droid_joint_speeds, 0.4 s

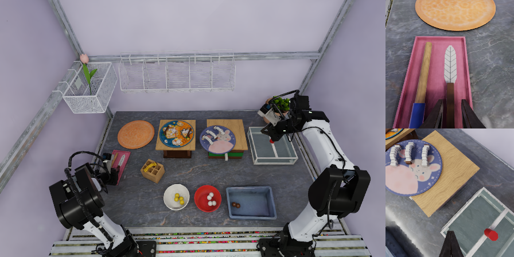R joints -6 98 93 -57 -29 -43, 418 -265 225, 45 44 -78, 70 -72 0, 0. L joints 37 100 35 14 35 32, 346 439 27, 76 -15 -64, -17 -99 3, 24. Camera -113 52 887, 64 0 -77, -2 -100 -1

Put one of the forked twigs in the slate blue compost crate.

[0.00, 0.00, 0.00, 0.00, 0.00, 0.00, 1.00, -0.38, -0.54, 0.30, -0.64, -0.27, -0.35, 0.74]
